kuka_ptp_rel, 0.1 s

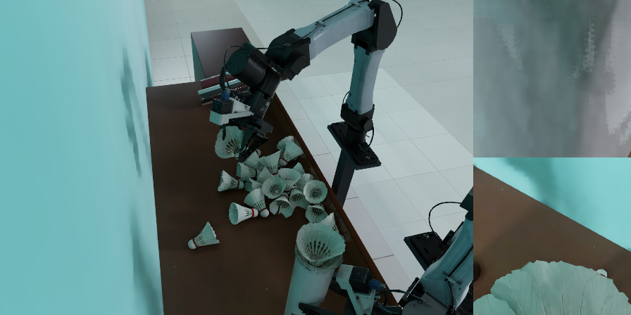R joints 17 96 82 -32 -18 -8, 430 -45 357, 55 49 -68, 57 -81 -12, 54. L joints 30 107 24 69 72 13, 346 248 250, 74 -67 -7, -67 -74 2, 66. Camera 552 524 875, -17 -72 -68, -97 23 0

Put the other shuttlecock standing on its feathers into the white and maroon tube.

R: PTP_REL {A1 1.79, A2 -0.33, A3 1.02, A4 0.55, A5 0.33, A6 0.87}
R: GRIP(49.2)
L: GRIP(59.3)
